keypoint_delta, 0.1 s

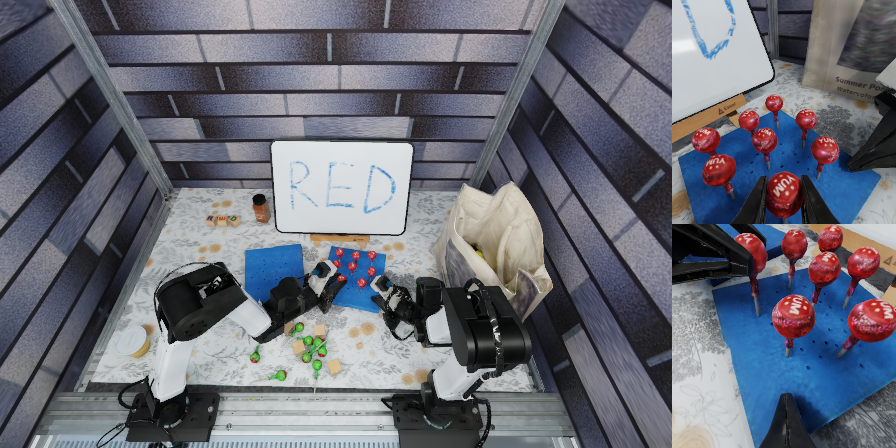R 109 842 417, -67 50 55, 61 -5 79, 0. L 9 790 451, 77 19 61, 62 2 -79, 25. Camera 873, 0 77 64, 100 0 0

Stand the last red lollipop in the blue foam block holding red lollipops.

R501509493502512491502514491 L499510499485508518516508479
